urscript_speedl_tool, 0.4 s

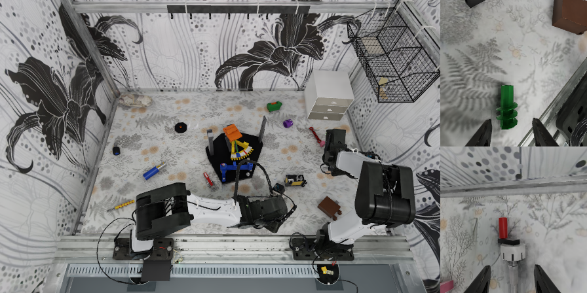R 482 854 430, 61 75 26, 8 27 -96, 47. L 191 859 221, 57 81 15, 70 -39 -60, 41. Camera 903, -1 86 52, 100 1 0

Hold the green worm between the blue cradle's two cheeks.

speedl(in_tool([0.000, 0.000, 0.000, 0.00, 0.00, 0.00]), a=5) # right
rq_move(123) # right
speedl(in_tool([0.002, -0.001, 0.021, 0.00, 0.00, 0.00]), a=5) # left
rq_move(138) # left
